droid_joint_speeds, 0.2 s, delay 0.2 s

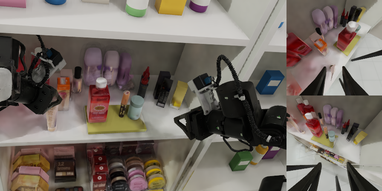R joints 46 51 33 -21 18 13, 236 -139 166, 74 32 -59, 41 -91 1, 59. L joints -3 81 47 -17 35 32, 344 195 137, 49 -60 -63, -76 -65 4, 38. Camera -250 209 703, 69 -30 -66, -22 -95 21

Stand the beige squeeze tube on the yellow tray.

[0.00, 0.00, 0.00, 0.00, 0.00, 0.00, 0.37, -0.01, 0.01, -0.01, 0.01, -0.01, -0.01, 0.60]
